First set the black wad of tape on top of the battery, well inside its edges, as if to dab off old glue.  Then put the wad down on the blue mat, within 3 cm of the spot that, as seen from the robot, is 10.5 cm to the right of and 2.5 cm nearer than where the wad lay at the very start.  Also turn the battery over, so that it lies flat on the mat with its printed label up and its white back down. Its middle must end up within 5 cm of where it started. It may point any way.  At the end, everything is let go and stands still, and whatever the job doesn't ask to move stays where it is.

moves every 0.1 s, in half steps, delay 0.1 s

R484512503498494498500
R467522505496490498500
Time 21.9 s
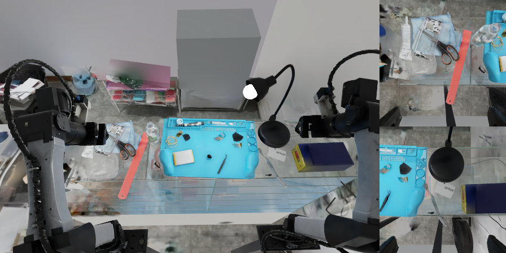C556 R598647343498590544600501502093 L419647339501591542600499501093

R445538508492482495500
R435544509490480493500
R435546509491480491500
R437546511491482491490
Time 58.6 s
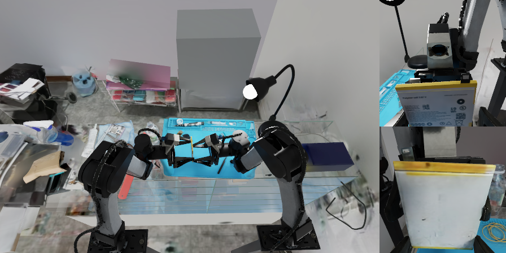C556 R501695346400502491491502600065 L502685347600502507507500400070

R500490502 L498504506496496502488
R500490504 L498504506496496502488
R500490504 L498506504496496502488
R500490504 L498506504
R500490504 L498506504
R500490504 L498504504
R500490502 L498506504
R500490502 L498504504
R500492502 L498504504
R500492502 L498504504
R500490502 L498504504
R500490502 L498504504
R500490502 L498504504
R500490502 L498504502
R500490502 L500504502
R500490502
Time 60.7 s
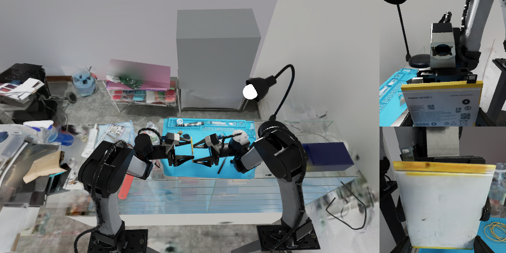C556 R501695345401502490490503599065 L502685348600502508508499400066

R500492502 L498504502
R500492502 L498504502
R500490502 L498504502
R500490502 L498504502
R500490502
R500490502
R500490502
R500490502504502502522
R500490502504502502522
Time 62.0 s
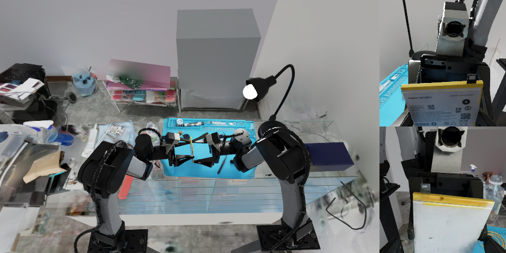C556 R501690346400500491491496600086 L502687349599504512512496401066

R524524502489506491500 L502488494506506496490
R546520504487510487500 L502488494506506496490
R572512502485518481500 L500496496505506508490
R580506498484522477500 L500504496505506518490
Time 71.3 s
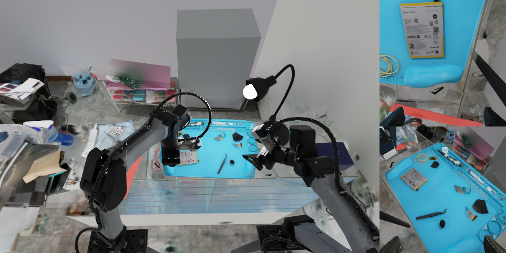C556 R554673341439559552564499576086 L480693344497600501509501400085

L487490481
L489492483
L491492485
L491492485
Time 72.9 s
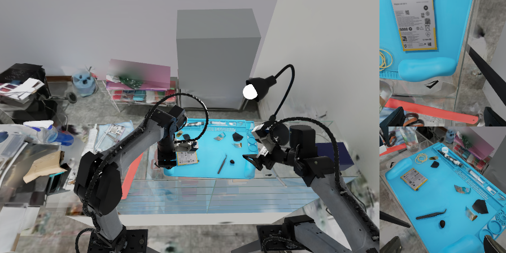C556 R554673341439559552564499576086 L478691341498600499508499400085

hold
hold
hold
hold
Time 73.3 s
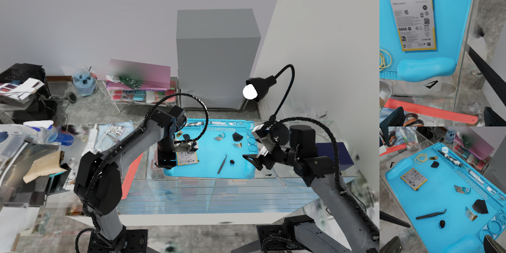C556 R554673341439559552564499576086 L478691341498600499508499400085

hold
hold
hold
hold
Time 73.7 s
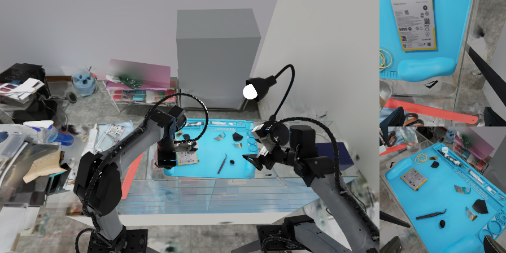C556 R554673341439559552564499576086 L478691341498600499508499400085

done
